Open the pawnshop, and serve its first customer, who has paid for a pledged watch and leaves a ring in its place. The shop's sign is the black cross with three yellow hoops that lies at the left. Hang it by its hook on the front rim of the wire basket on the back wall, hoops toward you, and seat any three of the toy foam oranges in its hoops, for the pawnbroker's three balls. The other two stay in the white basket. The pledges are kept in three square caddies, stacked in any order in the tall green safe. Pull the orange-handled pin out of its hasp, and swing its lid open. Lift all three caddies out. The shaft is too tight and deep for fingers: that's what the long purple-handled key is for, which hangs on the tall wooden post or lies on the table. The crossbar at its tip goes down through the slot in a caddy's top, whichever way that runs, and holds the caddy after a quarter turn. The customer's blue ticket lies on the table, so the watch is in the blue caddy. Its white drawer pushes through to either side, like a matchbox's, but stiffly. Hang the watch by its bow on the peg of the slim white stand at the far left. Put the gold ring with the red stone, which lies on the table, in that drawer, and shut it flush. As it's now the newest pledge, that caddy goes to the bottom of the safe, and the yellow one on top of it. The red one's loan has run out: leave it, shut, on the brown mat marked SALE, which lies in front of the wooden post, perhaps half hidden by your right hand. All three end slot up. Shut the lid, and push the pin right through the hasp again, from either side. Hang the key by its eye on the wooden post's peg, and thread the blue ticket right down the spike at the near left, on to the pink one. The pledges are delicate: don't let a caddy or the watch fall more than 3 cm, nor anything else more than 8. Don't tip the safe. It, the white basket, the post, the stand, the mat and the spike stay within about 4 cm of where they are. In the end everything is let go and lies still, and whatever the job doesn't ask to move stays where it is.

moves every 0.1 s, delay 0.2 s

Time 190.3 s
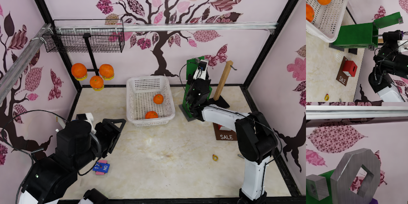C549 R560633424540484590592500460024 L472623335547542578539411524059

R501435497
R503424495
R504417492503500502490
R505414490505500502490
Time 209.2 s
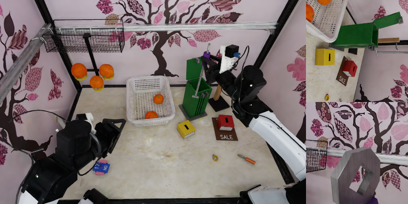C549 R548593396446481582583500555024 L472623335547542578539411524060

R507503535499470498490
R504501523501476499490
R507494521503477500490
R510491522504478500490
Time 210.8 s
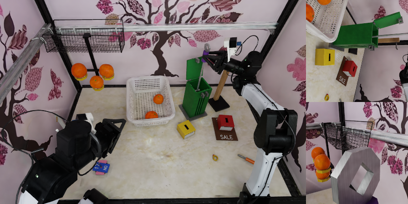C549 R555614421410484540540501592024 L472623335547542578539411524060

R509547508502503501490
R509543507502503500490
R509538506502504500490
R509530506503504500490
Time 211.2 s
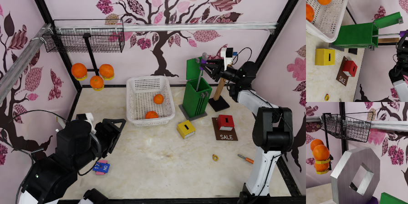C549 R555626422409483539540500592024 L472623335547542578539411524060

R509527506503504500490
R509525506502504501490
R509526506501504501490
R509525506501504501490
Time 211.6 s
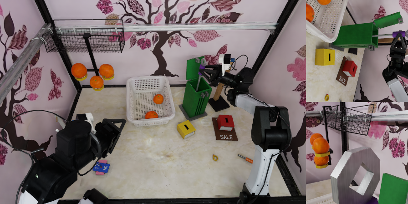C549 R555632421409483539539499592024 L472623335547542578539411524060

R509523507500504501490
R509522507500504501490
R509521507499504501490
R509522507499504501490
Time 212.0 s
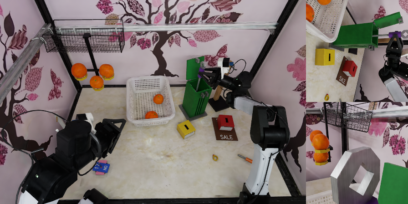C549 R555635421409482538539498592024 L472623335547542578539411524060

R509520507499504501490
R509518507499504501490
R510516507498504501490
R509515507498504501490
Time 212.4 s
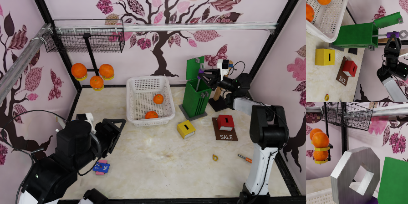C549 R555637421409482538539497592024 L472623335547542578539411524060

R510515507498504501490
R508513507498504501490
R506508506499503501490
R503501503
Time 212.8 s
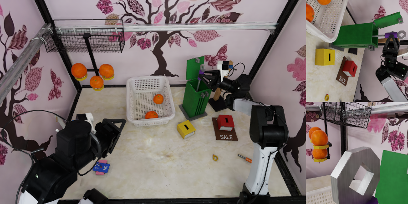C549 R557641422410483540541499591024 L472623335547542578539411524060

R501497501
R500497500
R500498500
hold
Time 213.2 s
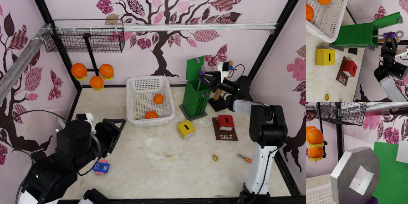C549 R558641423411482542542499591024 L472623335547542578539411524060

hold
R500503501499500500490
R500507502
R500508503498500500490
R500511503
R500512504497500500490
R500512504497500500490
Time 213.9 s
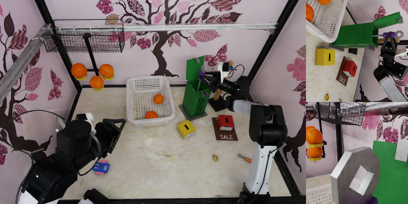C549 R558642423411482542543500590024 L472623335547542578539411524060

R500512504497500500490
R500511503
R500508502
R500506501
